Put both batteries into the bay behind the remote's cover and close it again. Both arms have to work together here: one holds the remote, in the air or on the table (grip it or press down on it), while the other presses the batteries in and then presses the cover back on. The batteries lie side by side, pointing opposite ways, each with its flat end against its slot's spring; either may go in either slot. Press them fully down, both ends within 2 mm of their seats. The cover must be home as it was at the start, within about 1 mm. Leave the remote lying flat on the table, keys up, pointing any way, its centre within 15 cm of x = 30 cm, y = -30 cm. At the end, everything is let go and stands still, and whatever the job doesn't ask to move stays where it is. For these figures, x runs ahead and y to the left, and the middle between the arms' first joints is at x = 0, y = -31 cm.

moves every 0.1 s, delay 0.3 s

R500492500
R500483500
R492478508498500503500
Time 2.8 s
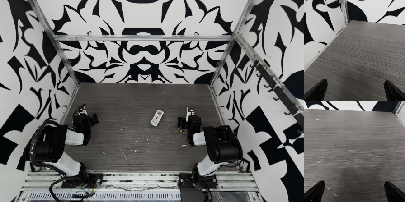C552 R566709379508551586600493494094 L396704380466539585594507534095

R485473517496501506500
R474482525491502510500
R467495523486503512500
R465506518482505513493
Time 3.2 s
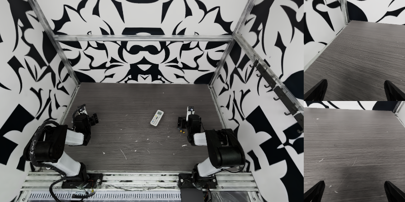C552 R565705381507553584600494495094 L396704380466539585594507534095

R465515513479507512493
R465515507478509511493
R465511505479510510500
R465508501479510509495
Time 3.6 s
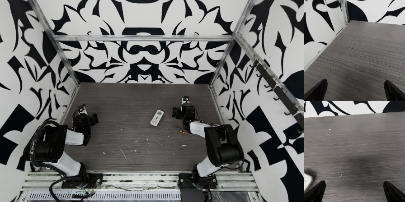C552 R554701390501561579600504495090 L396704380466539585594507534095

R466507498479511507500
R467507493479511505495
R467506489479512504500
R469505484479512502500
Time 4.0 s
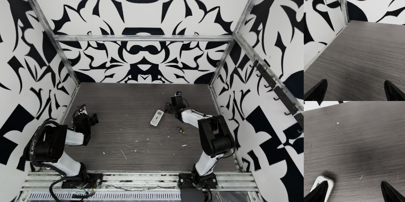C552 R541702395498574567598513488083 L396704380466539585594507534095

R471504482480513501500
R473503478480513499500
R475502475480514497500
R477501471481514495500
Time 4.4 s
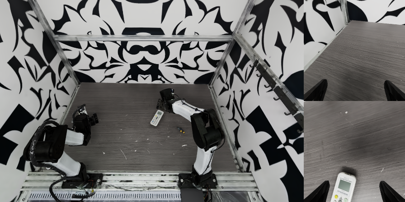C552 R526701395498585553596516477079 L396704380466539585594507534095

R479499468482514494500
R485503466483513492500
R490506468485513492500
R500514474488510492500
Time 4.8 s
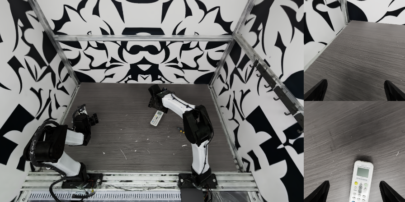C552 R515699392502591541594513468079 L396704380466539585594507534095

R507520481492507493500
R510516488495505494500
R510511492496504495500
R508508494497503495500
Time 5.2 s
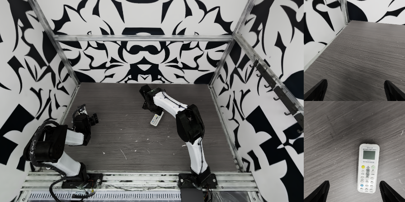C552 R508700385508595530591505458079 L396704380466539585594507534095

R507508494497502495500
R507507494497502495500
R507506494497501496500
R506505494498501496500
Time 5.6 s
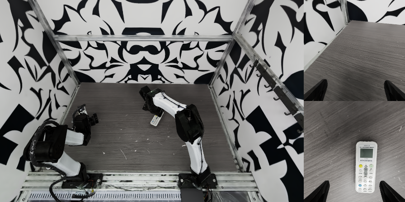C552 R509702385509595529590504457079 L396704380466539585594507534095

R504503496
R502502497
R501502497
R500502498
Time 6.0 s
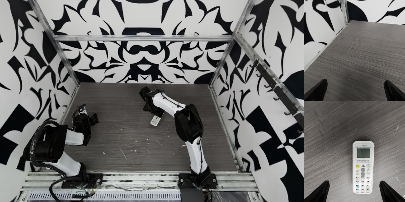C552 R510703384512595528590501456079 L396704380466539585594507534095

hold
hold
hold
R502506497
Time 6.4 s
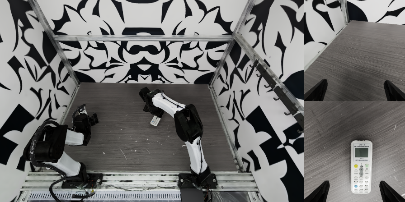C552 R511703383514595527589500455079 L396704380466539585594507534095

R504511495
R506518494
R505519496502500503500
R501516502504500504500
R497512508505500505500
R493507513507500506500
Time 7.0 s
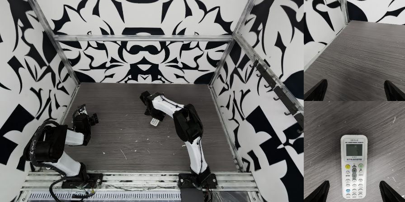C552 R514712378518596521589494456079 L396704380466539585594507534095

R494508512506500506500
R495508509504499504500
R496506509503499504500
R495503508503499503500
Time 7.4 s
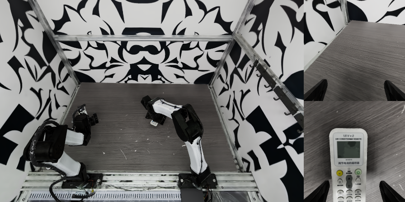C552 R514717378516596523589495456079 L396704380466539585594507534095

R497502506502500503500
R498501505
R499500505
R499500504
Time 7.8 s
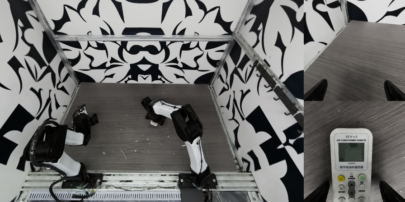C552 R514719379515596525590498455079 L396704380466539585594507534095

R498500504
R498500503500499502493
R498500502500499501493
R499500501500499501486
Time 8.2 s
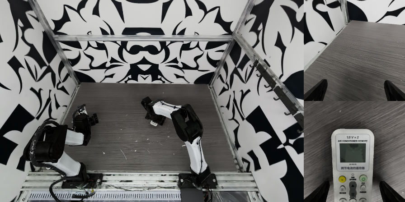C552 R514720379514595526590499455079 L396704380466539585594507534095

R500500501500499501486
R500500501500500501486
R501500500500500500486
R501499500500500500486
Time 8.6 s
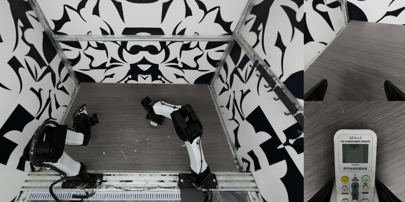C552 R513720379513595527590500456061 L396704380466539585594507534095

R501500500500500500486
R501499500500500500486
R501500500500500500493
R501500500500500500493
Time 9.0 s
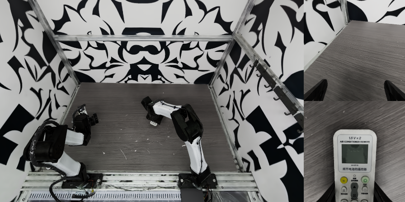C552 R513720380513596527590500456050 L396704380466539585594507534095

R501500500500500500493
hold
hold
hold
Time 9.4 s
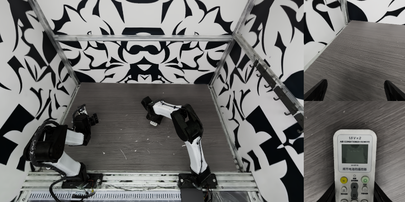C552 R513720380513596527590500456050 L396704380466539585594507534095

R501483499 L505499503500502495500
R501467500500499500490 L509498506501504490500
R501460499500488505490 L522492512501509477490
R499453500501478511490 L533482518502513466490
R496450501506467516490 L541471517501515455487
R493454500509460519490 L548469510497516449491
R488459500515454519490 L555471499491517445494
